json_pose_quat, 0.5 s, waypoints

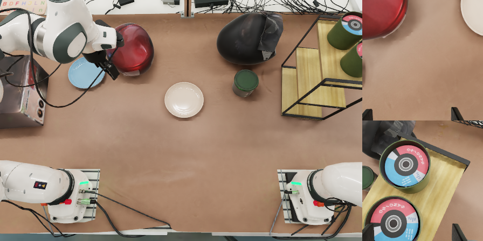R 421 -645 517, 34 19 -92, 33 -94 -7, 89. L 416 324 301, 0 0 -100, -64 -77 0, 88. Camera -37 23 1038, 32 1 -95, 0 -100 -2
{"right": {"position": [0.421, -0.645, 0.517], "rotation": [0.069, -0.967, -0.158, -0.187], "gripper": 0.089}, "left": {"position": [0.416, 0.324, 0.301], "rotation": [0.002, -0.940, 0.340, 0.001], "gripper": 0.088}}

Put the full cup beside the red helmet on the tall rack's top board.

{"right": {"position": [0.419, -0.645, 0.519], "rotation": [0.068, -0.966, -0.161, -0.190], "gripper": 0.088}, "left": {"rotation": [-0.002, -0.939, 0.343, -0.003], "gripper": 0.089}}
